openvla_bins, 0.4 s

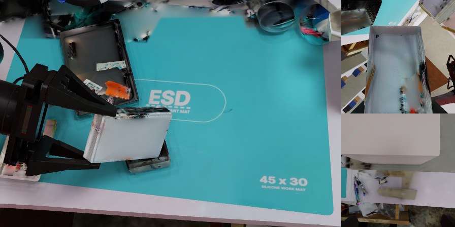R 405 -70 424, 10 -1 99, 99 1 -10, 92. L -82 24 655, 95 29 8, 30 -88 -37, 64. Camera 703, -11 -46 -88

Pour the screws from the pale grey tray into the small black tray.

128 128 128 128 128 128 255 127 127 129 123 132 126 147
